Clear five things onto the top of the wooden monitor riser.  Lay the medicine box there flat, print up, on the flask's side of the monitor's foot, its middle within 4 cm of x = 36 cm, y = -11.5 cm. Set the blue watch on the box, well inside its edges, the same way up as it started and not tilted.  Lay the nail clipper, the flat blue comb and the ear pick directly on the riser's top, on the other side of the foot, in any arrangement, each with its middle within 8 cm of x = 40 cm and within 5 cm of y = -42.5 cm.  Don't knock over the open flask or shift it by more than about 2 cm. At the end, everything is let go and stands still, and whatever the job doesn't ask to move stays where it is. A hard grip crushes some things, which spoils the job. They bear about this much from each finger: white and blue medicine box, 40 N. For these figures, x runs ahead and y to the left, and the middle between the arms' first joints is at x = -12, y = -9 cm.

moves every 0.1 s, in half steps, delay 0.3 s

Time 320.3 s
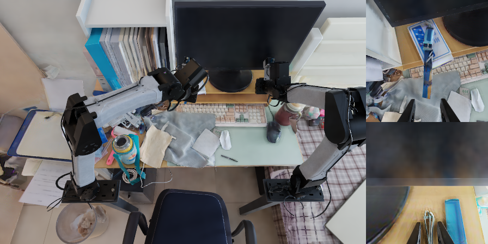C562 R588695408498570572600501501023 L503669377515580558597499476033

R501492496
R501486492
R499470480
R499454467
R493446444500490500500
R483440430504482499500
R478448436506480499500
R468462434506474499500
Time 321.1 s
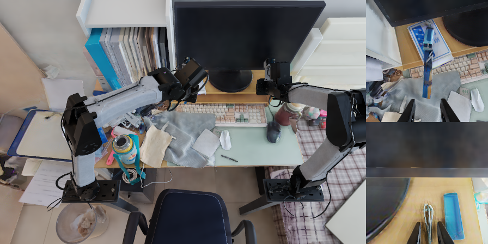C562 R588693405498572569600501502023 L503669377515580558597499476033

R465472429505468497500
R463478427505466497500
R461482427507464497500
R459488429507462497500
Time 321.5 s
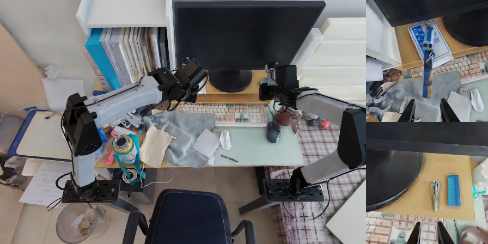C562 R586689393491573567599501511023 L503669377515580558597499476033

R461494431506464499500
R461500431506464499500
R461504431506462499500
R462506433506464499500
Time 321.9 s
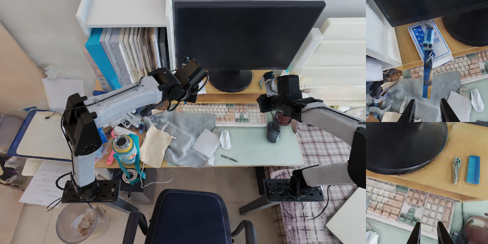C562 R581690380481575563596501528023 L503669377515580558597499476033

R460508433508464499500
R461508431508462499500
R462508433508464499500
R462508435508464499495
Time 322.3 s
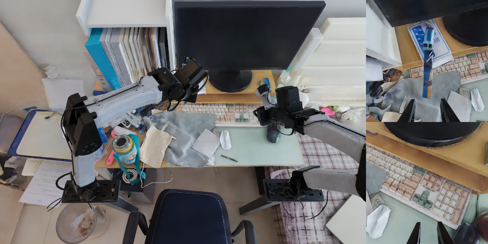C562 R576694368471577557590501545023 L503669377515580558597499476033

R460512433508464501495
R462512433506464501500
R464514431506464501500
R462514431506464501500
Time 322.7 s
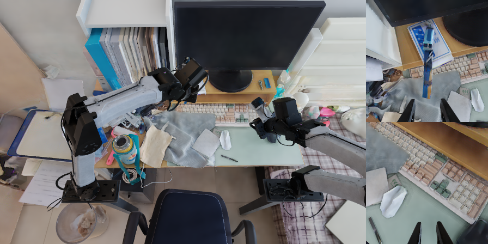C562 R571698356462578550580500560020 L503669377515580558597499476033

R464516433506466501500
R466524434504466501500
R467528440504466501500
R470528447506468503500
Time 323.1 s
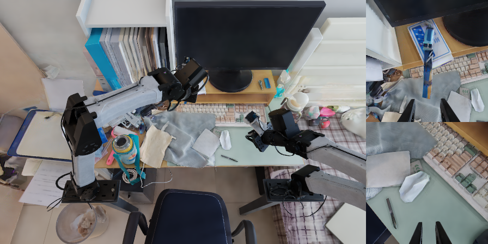C562 R566702345456579542569500572018 L503669377515580558597499476033

R475512470509478506500
R476506486511482508500
R474504496513484510500
R475510494511484510500
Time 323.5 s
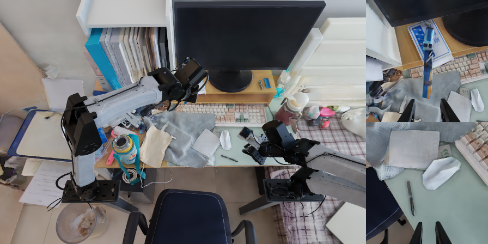C562 R562709331451583529554502584018 L503669377515580558597499476033

R477510494511484508500
R476502498513486510500
R475496504513488510500
R477496502513488510500
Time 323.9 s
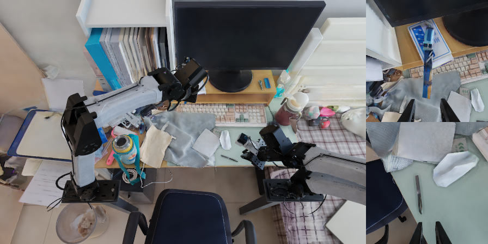C562 R561714327450583524548503588018 L503669377515580558597499476033

R477498502511488510500
R480500501511488510500
R479496503511490510500
R481490505511492510500
